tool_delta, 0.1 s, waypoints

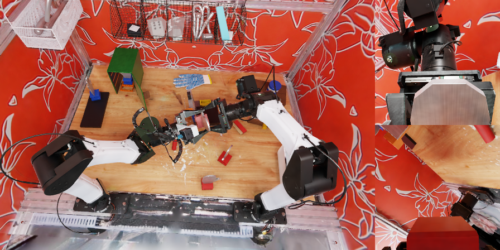R 80 638 397, -87 49 0, 34 61 -71, 73. L 71 593 362, 94 -14 31, 32 62 -71, 69. Camera 857, 2 86 50, 100 -2 0

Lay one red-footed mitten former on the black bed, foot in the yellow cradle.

R499502498501499499460 L497502499500500500460
